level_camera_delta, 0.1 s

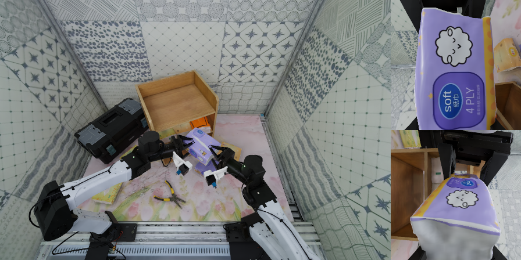R 69 593 359, -73 9 68, -6 -100 7, 53. L -12 587 390, 91 18 37, -17 98 -7, 54. Camera 881, 0 78 63, 100 0 0

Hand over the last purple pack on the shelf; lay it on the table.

R500496500501500501460 L504499493500504500459
